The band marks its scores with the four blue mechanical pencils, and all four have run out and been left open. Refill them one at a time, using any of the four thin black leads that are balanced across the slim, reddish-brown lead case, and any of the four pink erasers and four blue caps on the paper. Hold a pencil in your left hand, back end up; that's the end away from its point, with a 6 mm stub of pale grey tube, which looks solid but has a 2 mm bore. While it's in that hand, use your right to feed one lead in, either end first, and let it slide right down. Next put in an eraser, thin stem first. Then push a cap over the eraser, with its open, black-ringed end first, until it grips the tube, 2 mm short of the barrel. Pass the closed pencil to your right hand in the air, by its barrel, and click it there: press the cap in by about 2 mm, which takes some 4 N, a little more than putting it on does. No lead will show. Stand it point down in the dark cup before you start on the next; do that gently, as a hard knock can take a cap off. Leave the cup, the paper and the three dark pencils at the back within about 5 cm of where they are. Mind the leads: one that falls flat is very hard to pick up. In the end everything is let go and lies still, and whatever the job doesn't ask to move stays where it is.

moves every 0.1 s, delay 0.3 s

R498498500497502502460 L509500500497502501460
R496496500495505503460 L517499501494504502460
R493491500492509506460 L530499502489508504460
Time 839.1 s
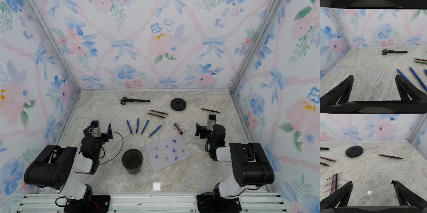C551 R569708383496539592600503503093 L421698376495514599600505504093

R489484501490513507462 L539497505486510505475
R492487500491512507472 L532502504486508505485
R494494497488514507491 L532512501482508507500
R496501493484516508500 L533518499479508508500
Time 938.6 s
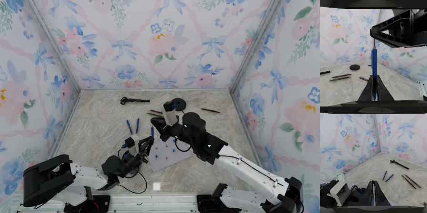C551 R493646347419522555559523578017 L494666339568475569566480428009

R500497498 L501504501
R504494497501500500500 L501504501
R508493495500500499500 L501504501
R516494491497500495500 L501504501
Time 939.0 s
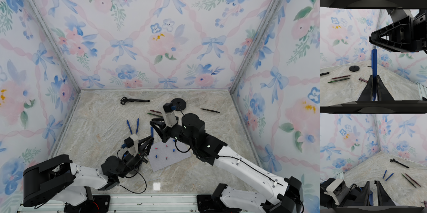C551 R492647346419522555559522578017 L494666338568475569566480427009

R524497488494500491500 L501503501
R532505488491500486500 L501503501
R539514489489500483500 L501502501
R532520492489500484500
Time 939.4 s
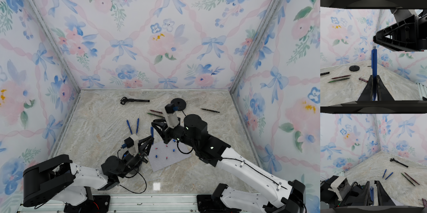C551 R495645343420525554559522577017 L494666339568476569566480427009

R527533495487498482500
R523541497486497482500
R519536500488498484500
R515538502487497484500
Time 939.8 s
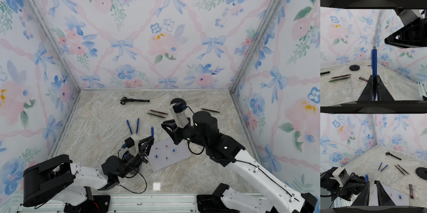C551 R506648342425539554564520574017 L494667339569476569566480428009

R512539504487497484500
R511532505489498487500
R509534505489498486500
R508535506489498485500
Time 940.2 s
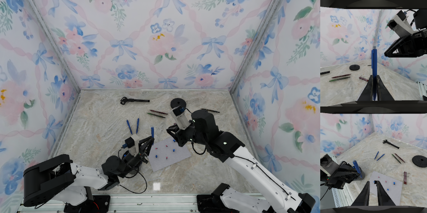C551 R511660344434557548567518572017 L494667339569477569566481428009

R506530507490498487500
R507533510489499486500
R508535511489500485500
R507529510491500487500
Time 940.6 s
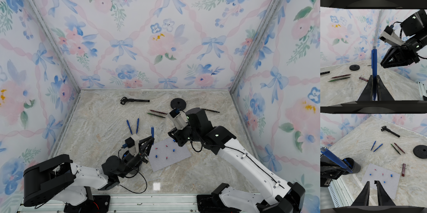C551 R513672346443572540569516571017 L494667339569477569566481428009

R506533510490500486500
R506535510489500484500
R505529510490501486500
R505534509489501485500
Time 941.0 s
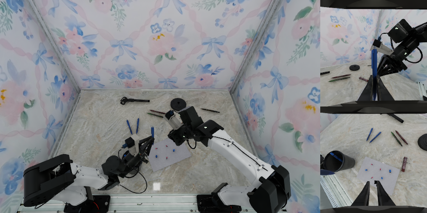C551 R514683349453582532570513570017 L494667339569477569566480428009

R505536507489501484500
R503531507490500486500
R502535505489500485500
R500536503488500484500
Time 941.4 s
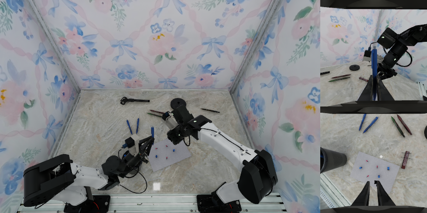C551 R514694353466591524573509567017 L494667339569477569566480428009

R500531502489500486500
R500532500489500486500
R502528497489501487500
R501525498490501487500
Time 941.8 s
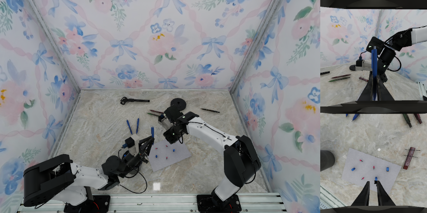C551 R513706356479597516574505567017 L494667339569477569566481428009

R502523496490501489500
R504517495492501491500
R505514494492502492500
R503512494493502492500
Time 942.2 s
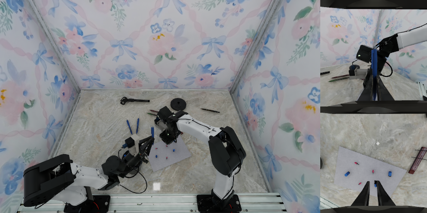C551 R512714358489599509574502568017 L494667339569477569566481428009

R502513494492502492500
R503513492492501493500
R504513492492501493500
R505512492492501493500
